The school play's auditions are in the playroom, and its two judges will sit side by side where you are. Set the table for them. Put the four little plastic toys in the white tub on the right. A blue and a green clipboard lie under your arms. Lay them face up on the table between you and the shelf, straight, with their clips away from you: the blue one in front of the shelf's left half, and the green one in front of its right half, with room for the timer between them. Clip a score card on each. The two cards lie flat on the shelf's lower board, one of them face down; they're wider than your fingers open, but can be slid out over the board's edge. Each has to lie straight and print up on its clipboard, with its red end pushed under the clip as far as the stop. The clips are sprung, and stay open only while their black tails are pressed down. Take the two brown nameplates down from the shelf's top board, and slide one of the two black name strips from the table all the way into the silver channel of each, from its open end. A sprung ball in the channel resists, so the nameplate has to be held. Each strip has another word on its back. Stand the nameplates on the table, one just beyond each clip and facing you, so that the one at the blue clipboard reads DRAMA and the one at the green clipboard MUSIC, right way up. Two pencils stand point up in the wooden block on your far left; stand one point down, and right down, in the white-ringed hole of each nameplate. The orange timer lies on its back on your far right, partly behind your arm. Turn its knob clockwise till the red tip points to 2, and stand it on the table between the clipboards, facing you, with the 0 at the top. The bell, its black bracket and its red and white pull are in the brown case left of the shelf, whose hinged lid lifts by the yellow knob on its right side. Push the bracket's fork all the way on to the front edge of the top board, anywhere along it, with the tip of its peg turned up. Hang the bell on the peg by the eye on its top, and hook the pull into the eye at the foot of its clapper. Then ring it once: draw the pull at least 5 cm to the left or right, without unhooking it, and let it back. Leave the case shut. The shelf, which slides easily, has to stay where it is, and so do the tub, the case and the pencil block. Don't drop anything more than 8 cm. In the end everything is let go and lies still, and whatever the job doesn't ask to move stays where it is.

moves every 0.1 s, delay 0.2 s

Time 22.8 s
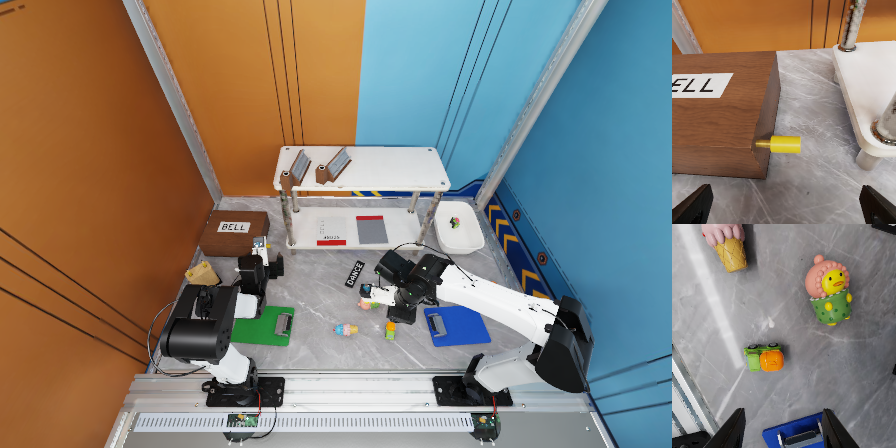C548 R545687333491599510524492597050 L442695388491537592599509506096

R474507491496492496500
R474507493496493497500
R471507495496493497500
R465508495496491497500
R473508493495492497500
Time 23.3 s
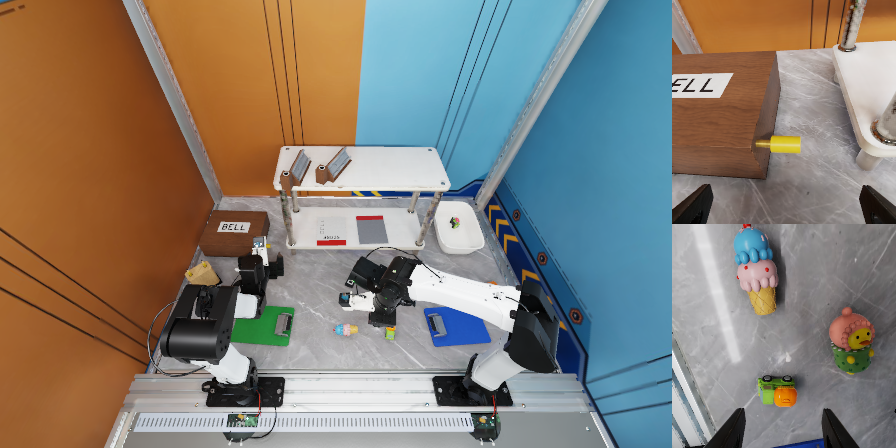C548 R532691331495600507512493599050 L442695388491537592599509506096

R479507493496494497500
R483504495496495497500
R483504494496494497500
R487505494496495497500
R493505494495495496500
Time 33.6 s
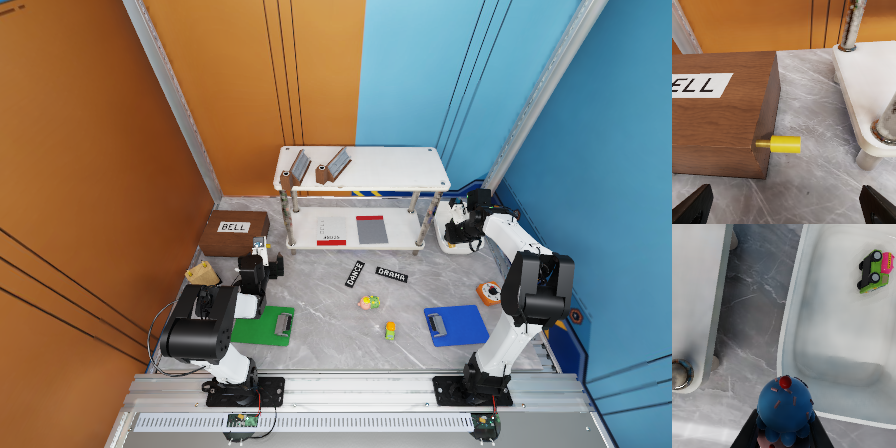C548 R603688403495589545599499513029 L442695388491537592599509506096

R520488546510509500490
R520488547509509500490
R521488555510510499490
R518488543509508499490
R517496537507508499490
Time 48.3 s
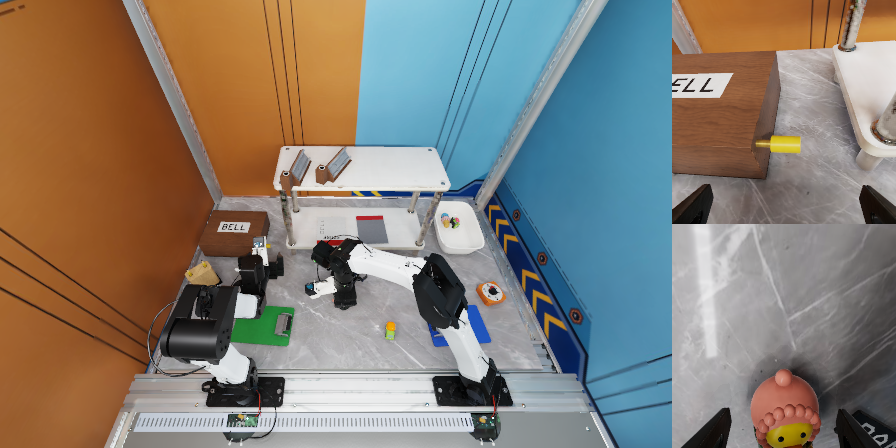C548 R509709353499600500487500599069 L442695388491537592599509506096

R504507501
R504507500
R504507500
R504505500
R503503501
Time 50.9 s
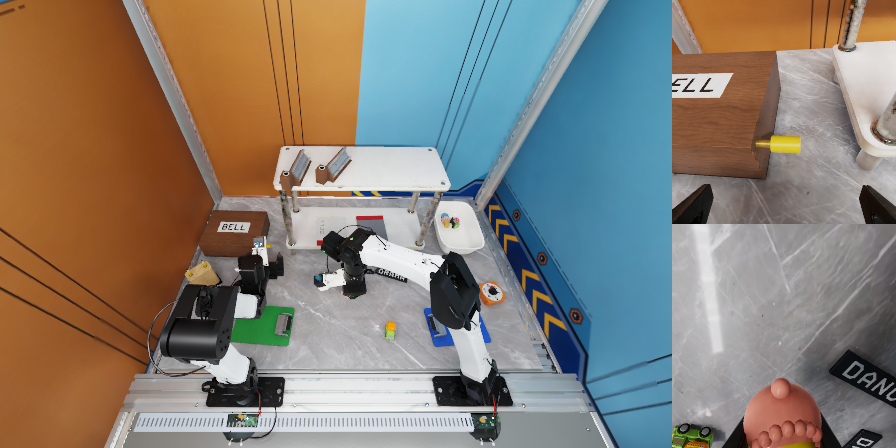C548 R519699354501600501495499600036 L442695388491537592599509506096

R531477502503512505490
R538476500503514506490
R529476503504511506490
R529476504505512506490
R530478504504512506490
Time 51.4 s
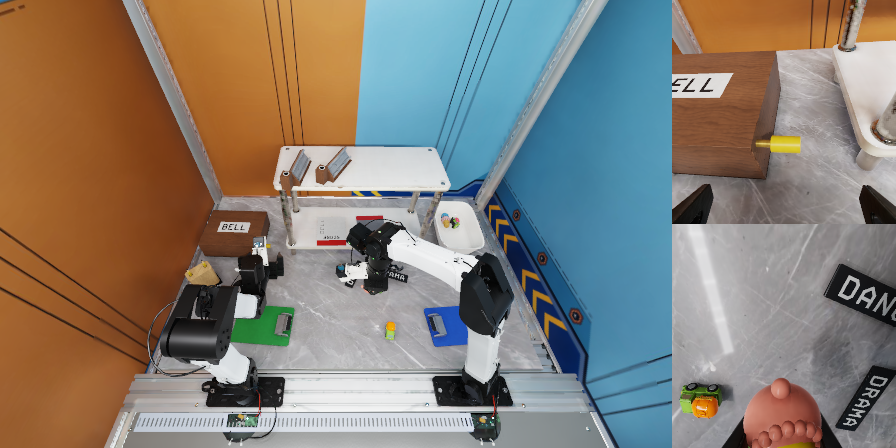C548 R534693355499600501511499599036 L442695388491537592599509506096

R537479502504514506490
R529480503504512505490
R530480504504512505490
R531481504504513505490
R539482503504515505490
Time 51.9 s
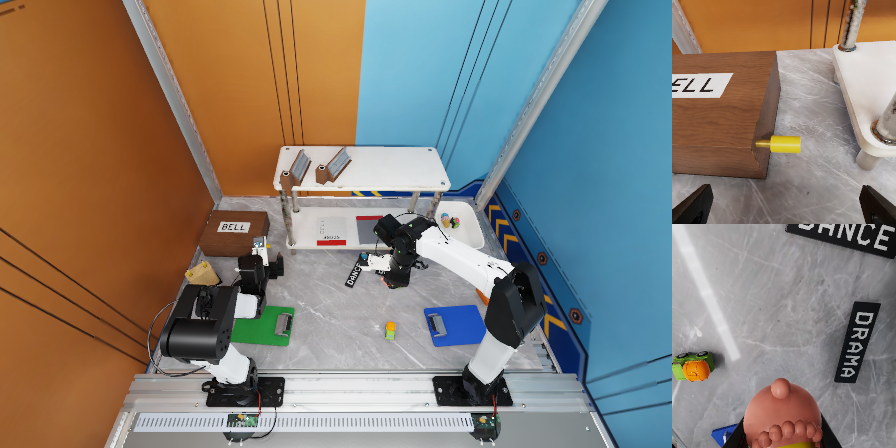C548 R548687357496600505527496596036 L442695388491537592599509506096

R532483502504512505490
R531483503504512505490
R532485504504513505490
R537486505503515505490
R542485508504517505490
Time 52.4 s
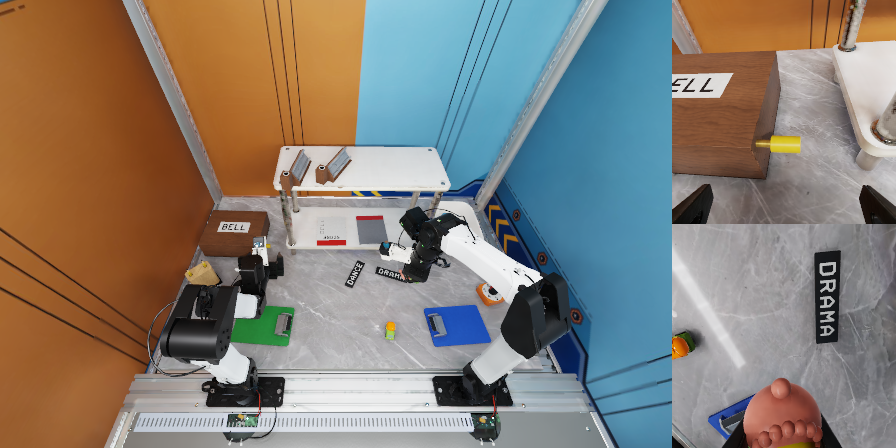C548 R562683360494599509545495589036 L442695388491537592599509506096

R541485510505517505490
R537487509505516505490
R536489512505516505490
R535490514506516505490
R532490515506515504490
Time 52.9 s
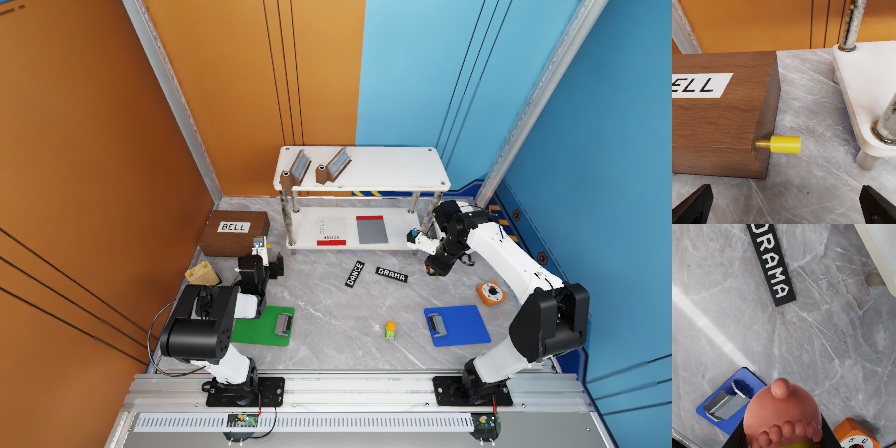C548 R579680364493599513564494577036 L442695388491537592599509506096

R531491521507516504490
R531491527508517505490
R529491530508516505490
R529493535509517504490
R528494537509517504490
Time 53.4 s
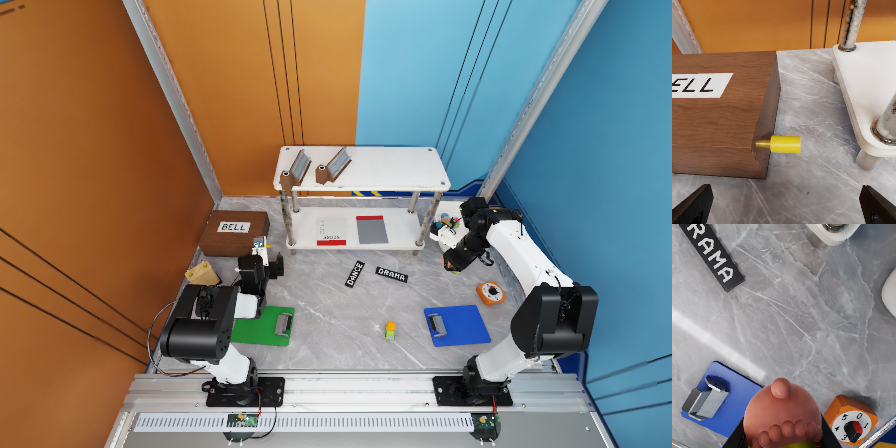C548 R593680369493598516580496560036 L442695388491537592599509506096

R527495536509516504490
R528496539509517503490
R528497541510518503490
R526497543510518503490
R526498545510518503490
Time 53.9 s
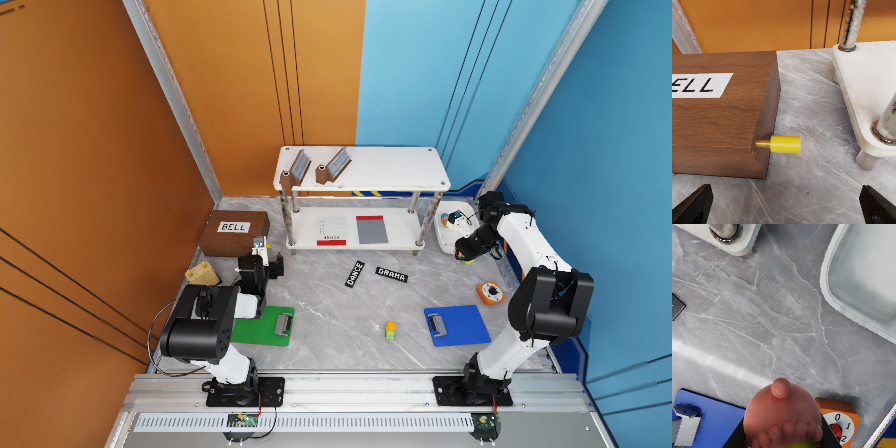C548 R606682380494598521592497540036 L442695388491537592599509506096

R526498547510518503490
R526499549511519503490
R525500549510519502490
R524501549510519502490
R524501550510519501490
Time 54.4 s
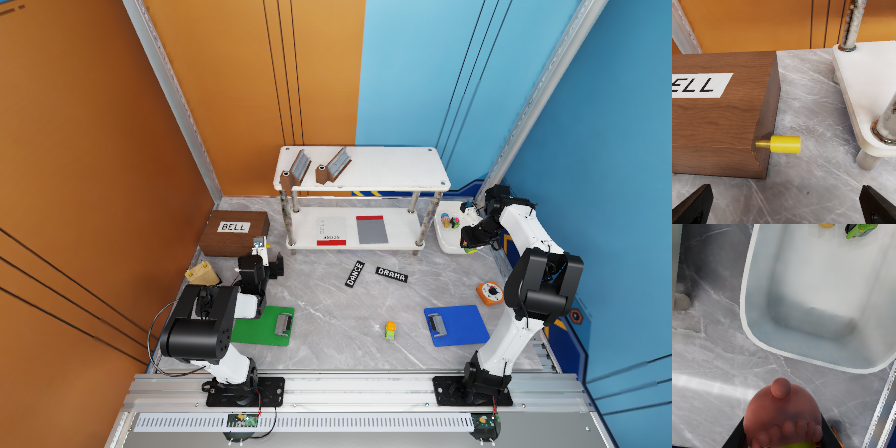C548 R616686394497596527598498518036 L442695388491537592599509506096

R520498538509515500490
R519504536509513500490
R519509536508513500490
R518510536508511499490
R515515531507509498490
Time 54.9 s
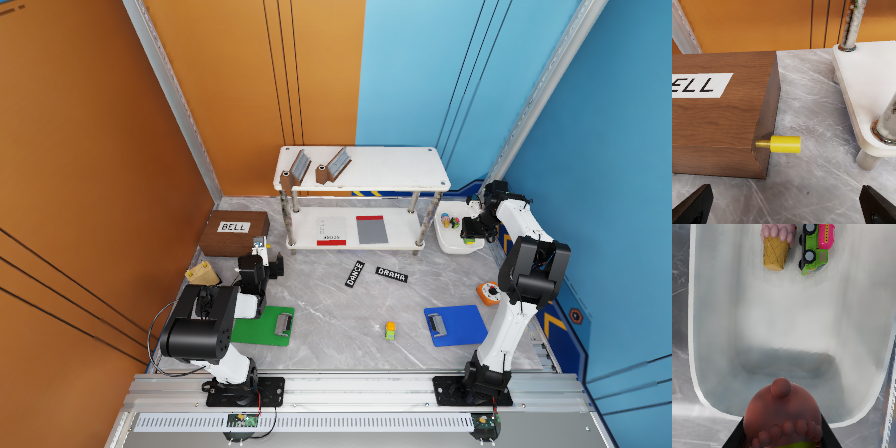C548 R621691406499595530600501503036 L442695388491537592599509506096

R511515523507506498490
R510512521508504498490
R508508517507503498490
R507511514505503498490
R506511512504502498490
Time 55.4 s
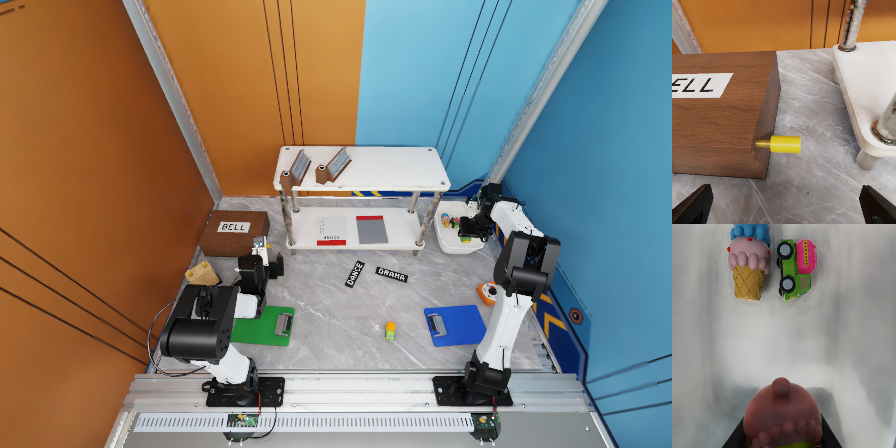C548 R623699413500594533600501496036 L442695388491537592599509506096

R506512511504502498490
R505511509503502498490
R505510509503502498490
R505508510504501498490
R505508509504501498490
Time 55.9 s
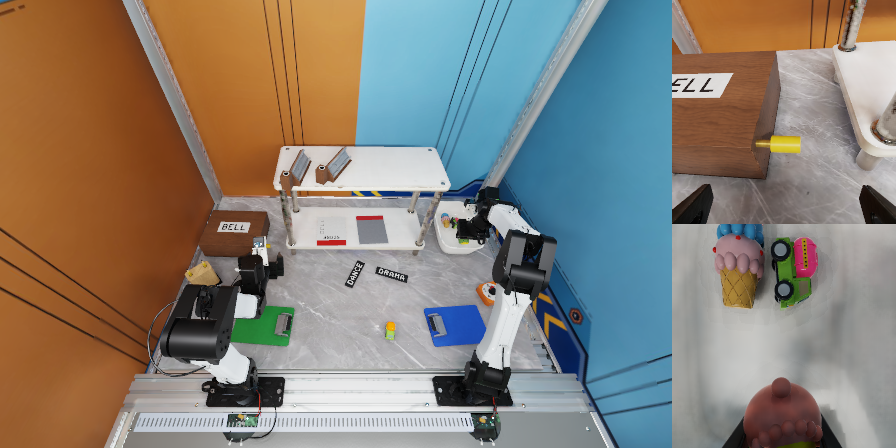C548 R624704415501594534600501495036 L442695388491537592599509506096

R504508509503501498490
R504505508503501498490
R504503508503501498490
R505500507504501498490
R504499507503501498490
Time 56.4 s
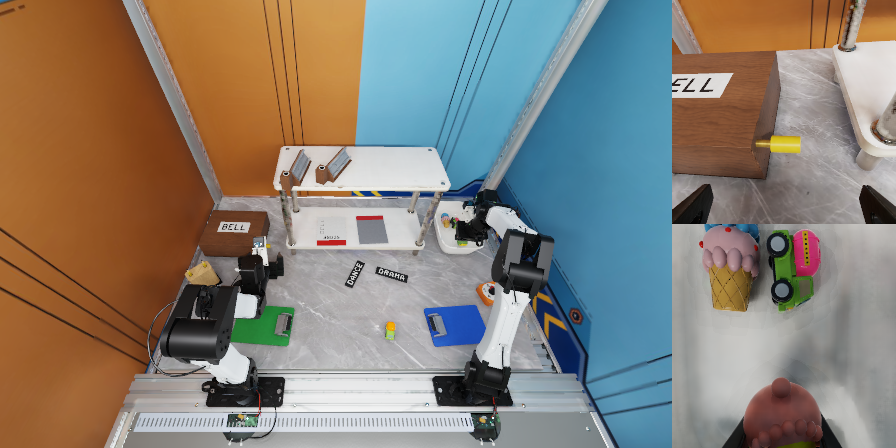C548 R624707415501594534600501495036 L442695388491537592599509506096

R504499506503501498490
R504498506503501498490
R504498506503501498490
R503499504
R501500502
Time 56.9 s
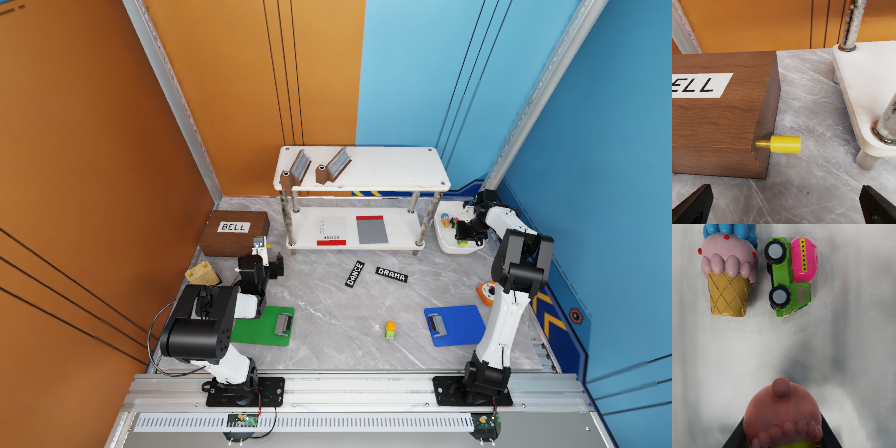C548 R624707417502593536600500494036 L442695388491537592599509506096

hold
hold
hold
hold
R500500499500500501518 L501494499500497493460
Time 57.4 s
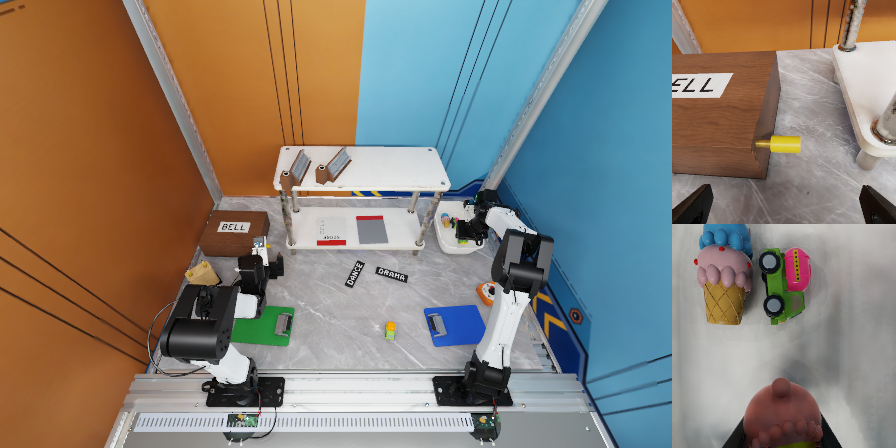C548 R625707417503593537600499494036 L442695388491537592599509506096

R500500499500500501518 L502488498499494486460
R499499499500500500516 L504483498499491480465
L504478499500489477485
R500492498 L503482499499488475492
R501484496 L501490497497487474500
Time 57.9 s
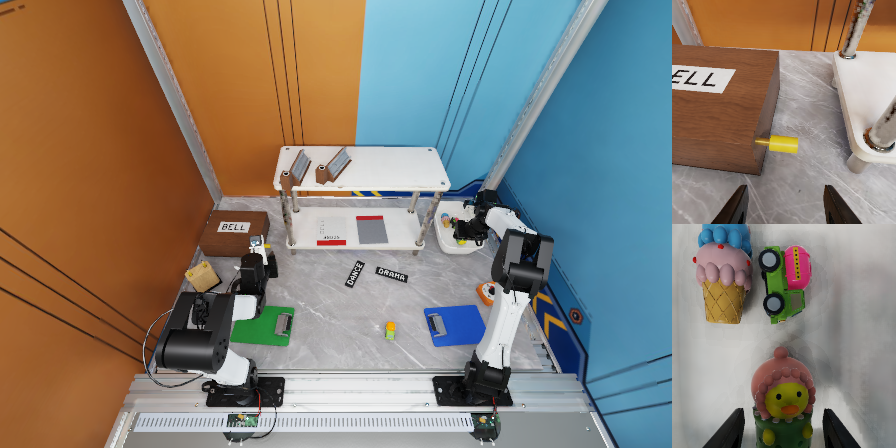C548 R625707417503593537600500493052 L443691387492538592599494511042

R500470491 L500494496496488475500
R499456487 L501494497497488475500
R500453489 L500495498498490481500
R496447485503500500500 L501494499499490481500
R492447480 L501494499499490480500
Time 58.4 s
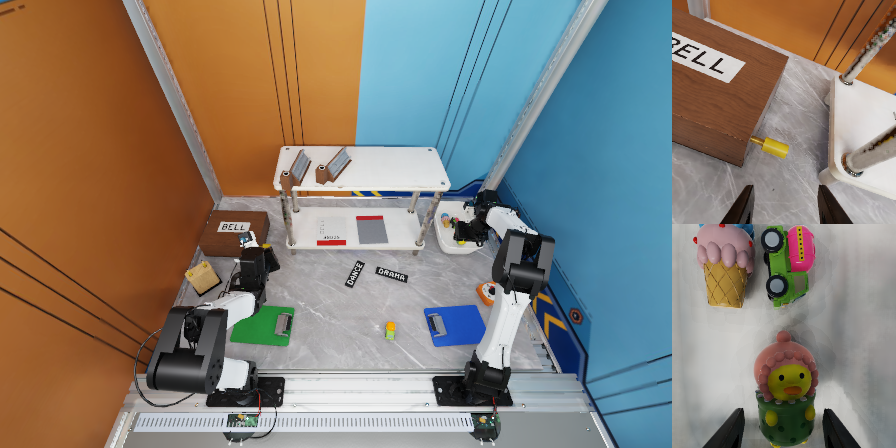C548 R624705414502594534600500493052 L444688387491543590592469524042

R484455470501500500500 L500493500500490479500
R477464462499501500500 L500492500500490480500
R474473458 L500492501500491481500
R479482471 L500493501500493487500
R479483473498500500500 L500493501501494487500
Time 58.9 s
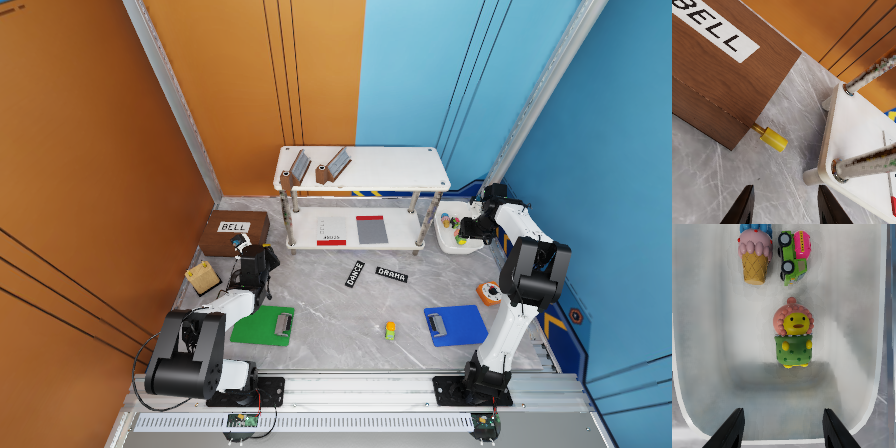C548 R619691404502594535600500492052 L444689386491547588578449536042

R479482472 L500494501501494486500
R474482463498501500500 L500494502501493484500
R478480471 L501493502501494488500
R479479472499501500500 L500493503501494487500
R478483471 L499494503501494486500
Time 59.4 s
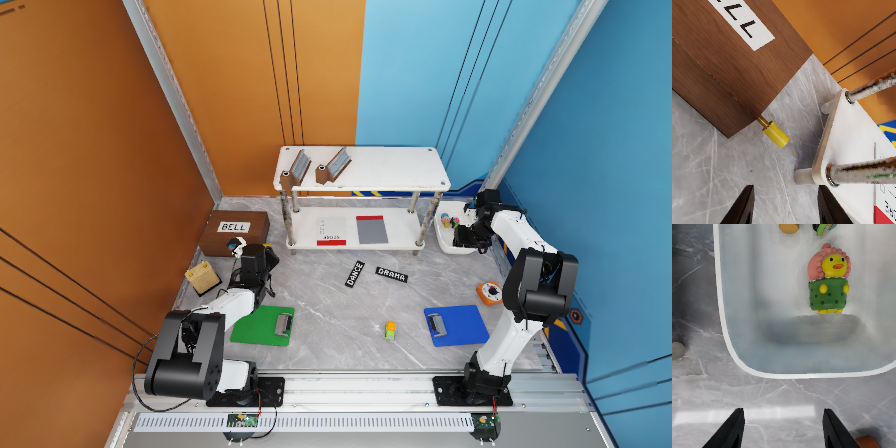C548 R611689394501595531600501493052 L444689385491549587568439541042

R472487462496502500500 L499495503501493484500
R478487470497502500500 L499496503500495488500
R478486472 L499497503500495487500
R478488469498503500500 L499498504500494486500
R472490462496503500500 L498500504500493484500
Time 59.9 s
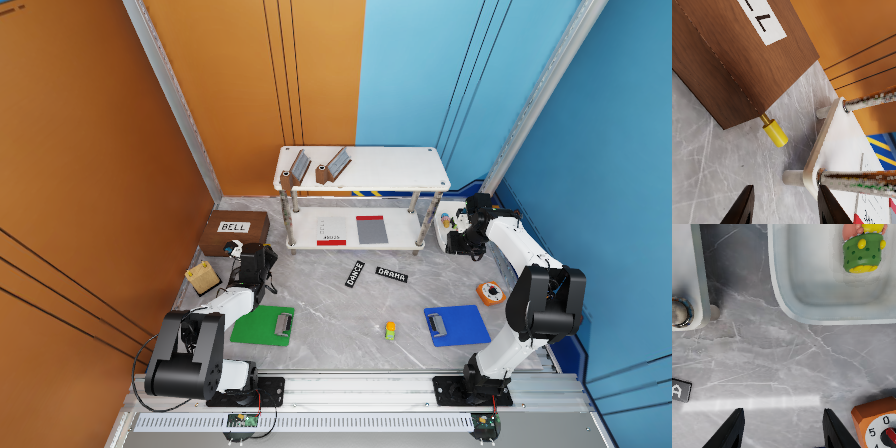C548 R602685384501596529600501493052 L444689386492550586555430546042

R478488471497502500500 L499500504499495488500
R478490472497502500500 L498502504499495487500
R477493470496503499500 L498503505499494486500
R472495464495503499500 L498505505499493484500
R477494471497502500500 L499503505499495488500
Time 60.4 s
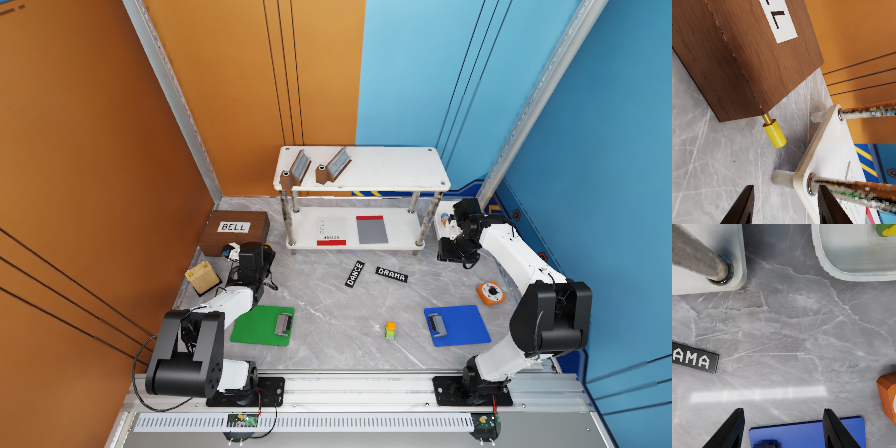C548 R591683373501597525600501491052 L443690386494551586539422549042

R479495472497504500500 L499501506500495487500
R477497471496504500500 L498500507500494486500
R472499468495504499500 L497501508500493484500
R478498473496503499500 L498500507500495488500
R480499474496505499500 L498500507500495487500
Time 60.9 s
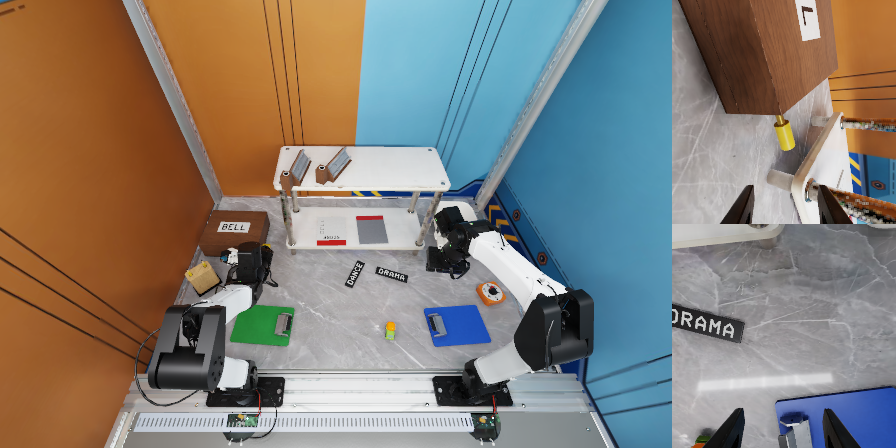C548 R580684365500598521600502491052 L443692387495553585524418553042

R479502473496505499500 L498500508501494486500
R473504470495505499500 L497501509501493484500
R480501475496503500500 L498500508501495488500
R482502476496505500500 L499497507501497492500
R480506474495505500500 L500494507502499495500
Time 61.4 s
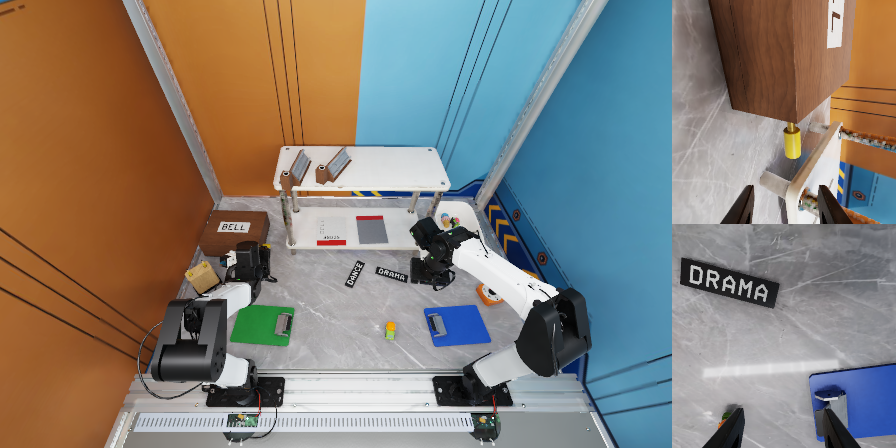C548 R567686356500599515600501491052 L442694388497555584507417555042

R474510469494504500500 L499494506502499497500
R480507475495503500500 L499496505
R482509475495504500500 L499496505
R480511472494505500500 L499496505
R477514468493504499500 L499498503
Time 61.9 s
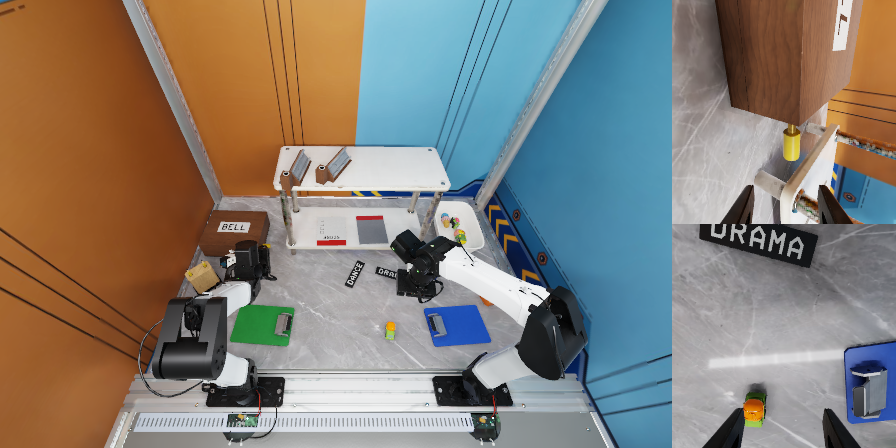C548 R557689347499599511599502488052 L442694389498554584502416554042

R481511473494503500500
R487508477495504500500
R491506479495504500500
R491505479495503500500
R492505480496502500500
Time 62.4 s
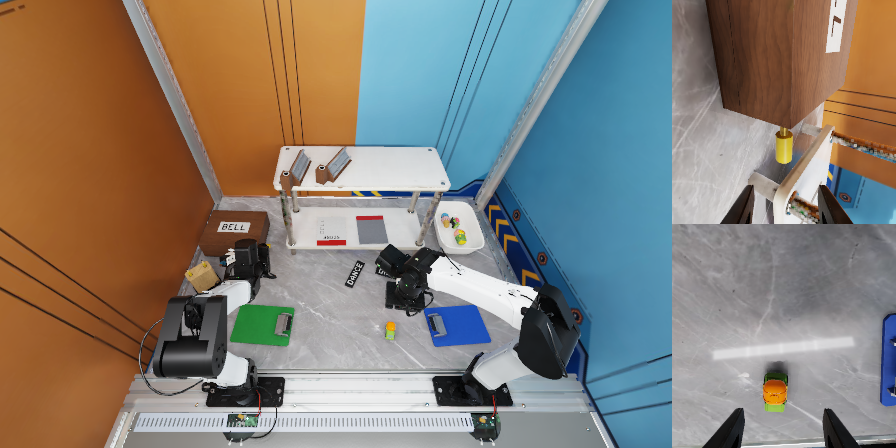C548 R550694338499600506599502486052 L442693390498554584501416554042

R494504483496502499500
R497504485497502499500
R497503487497501499500
R498503487497501499500
R498502488497501499500
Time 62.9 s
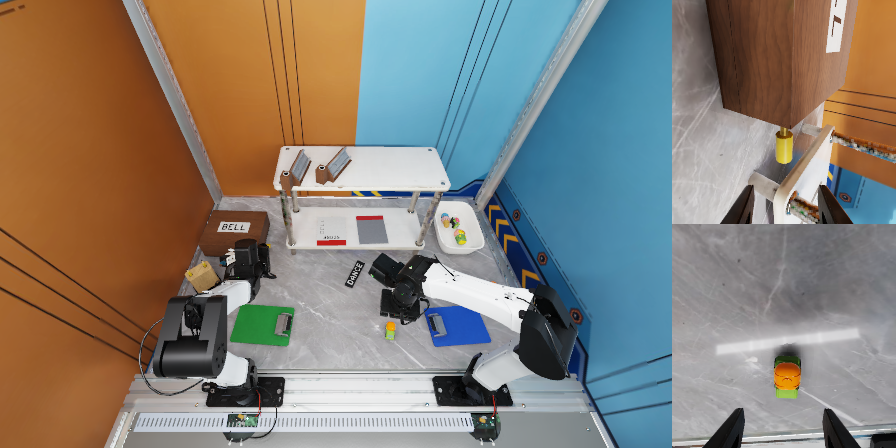C548 R546695333498600503599502485052 L442693390498554584501416554042

R498502487497501499500
R500502490497500499500
R501501492
R503500494
R503500495
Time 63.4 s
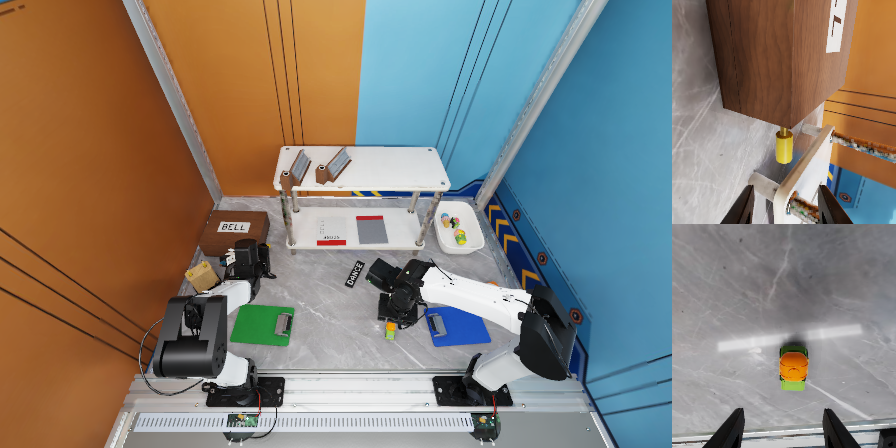C548 R544696330497600502599503484052 L442693390498554584501416554042

R503500495
R503500495
R503500495
R504500495
R503500496
R503500498
hold
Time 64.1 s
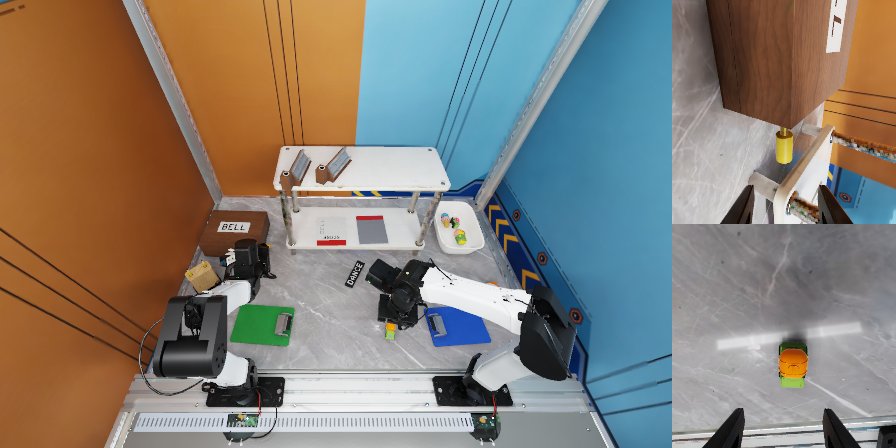C548 R544696329498600501599502484052 L442693390498554584501416554042

hold
hold
hold
R501511502500501500518 L500505507
R501521503501501500518 L500509513
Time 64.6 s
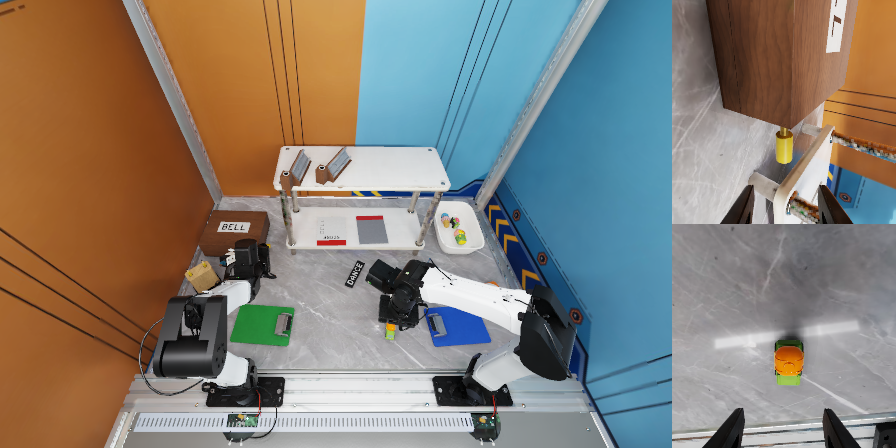C548 R545696328499600500599501484052 L442693390498554584501416554042

R500521503501501500510 L500508513
R496520506 L499501517
R493516509503501503500 L499494519504501500500
R494517509503501503500 L499494521504501500500
R495512508503501502500 L500496515503501500500
